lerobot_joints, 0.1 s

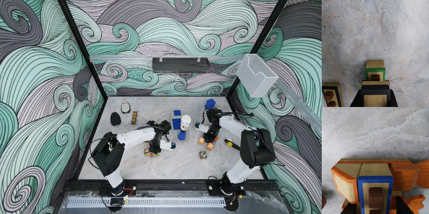R joints 8 97 62 -55 0 -43, 288 -264 46, 2 0 -100, 77 -64 1, 48. L joints -46 97 68 -62 0 46, 197 94 70, 0 0 -100, -100 3 0, 31. Camera -138 68 869, 66 -1 -75, 0 -100 0
{"right_j1.pos": 8.2, "right_j2.pos": 96.9, "right_j3.pos": 62.1, "right_j4.pos": -54.5, "right_j5.pos": 0.0, "right_j6.pos": -42.9, "right_grip.pos": 48, "left_j1.pos": -45.8, "left_j2.pos": 96.5, "left_j3.pos": 67.7, "left_j4.pos": -61.5, "left_j5.pos": 0.1, "left_j6.pos": 45.6, "left_grip.pos": 31}

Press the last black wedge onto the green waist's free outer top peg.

{"right_j1.pos": 8.2, "right_j2.pos": 96.9, "right_j3.pos": 62.1, "right_j4.pos": -54.5, "right_j5.pos": 0.0, "right_j6.pos": -42.9, "right_grip.pos": 48, "left_j1.pos": -45.8, "left_j2.pos": 97.4, "left_j3.pos": 67.3, "left_j4.pos": -61.3, "left_j5.pos": -0.1, "left_j6.pos": 46.1, "left_grip.pos": 0}
